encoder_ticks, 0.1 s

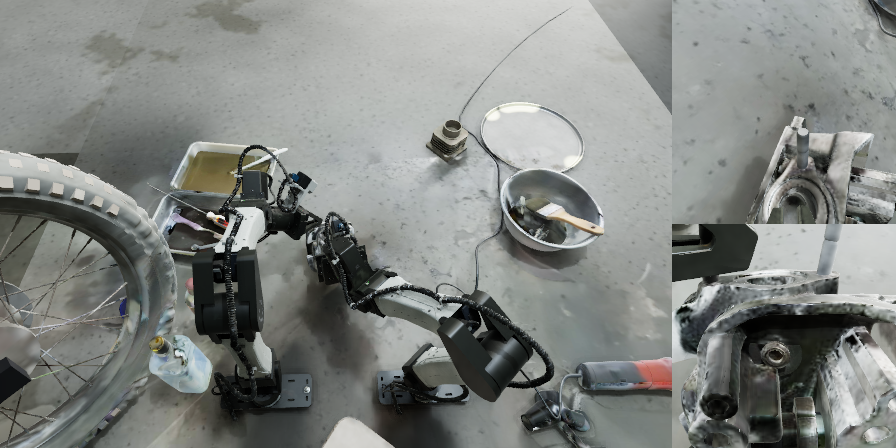R joints 41 73 31 2 18 20, 295 12 107, 75 24 -62, 25 -96 -7, 74. L joints 2 95 63 -31 51 30, 369 55 152, 32 -77 -56, -73 -57 37, 7. Camera -190 20 968, 56 -1 -83, -3 -100 -1
2514,2883,2406,2065,2249,2274,74,2072,3127,2767,1698,2628,2384,7

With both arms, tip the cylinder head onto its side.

2601,2912,2352,2286,2497,2307,33,2082,3128,2815,1609,2720,2584,0
